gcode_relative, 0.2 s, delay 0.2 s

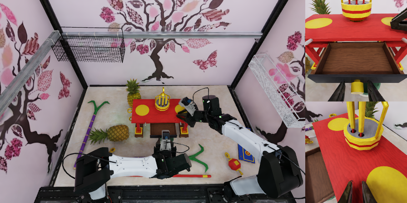R 347 -84 199, 43 75 -50, 87 -49 -1, 17. L 229 4 150, 94 2 -35, 1 -100 -1, 36. Camera -118 65 880, 63 -1 -77, -1 -100 0

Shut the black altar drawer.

T1 G91 G1 X0.0 Y0.0 Z0.0 A0.0 B0.0 C0.0 S16.0
T2 G91 G1 X10.2 Y-0.1 Z0.5 A0.0 B0.0 C0.0 S37.2
